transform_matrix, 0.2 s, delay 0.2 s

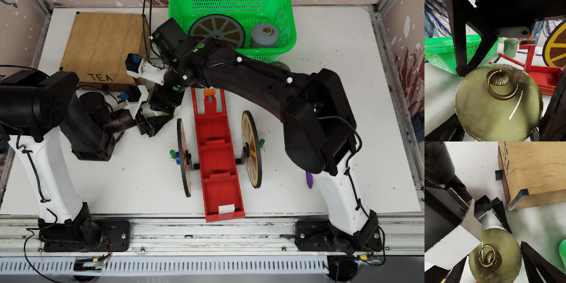R 355 142 93, 11 57 -81, 98 -21 -2, 79. L 351 142 35, 46 -87 -17, -89 -46 0, 79. Camera -1 0 700, 34 0 -94, 0 -100 0
right matrix: 0.187 0.977 0.107 0.355 0.793 -0.214 0.570 0.142 0.580 -0.022 -0.814 0.093; gripper: 0.079
left matrix: 0.081 -0.886 0.457 0.351 -0.151 -0.464 -0.873 0.142 0.985 0.002 -0.171 0.035; gripper: 0.079

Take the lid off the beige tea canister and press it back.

right matrix: 0.173 0.978 0.118 0.357 0.780 -0.209 0.590 0.145 0.602 -0.010 -0.799 0.118; gripper: 0.067
left matrix: 0.117 -0.869 0.480 0.352 -0.152 -0.494 -0.856 0.146 0.981 0.027 -0.190 0.031; gripper: 0.072
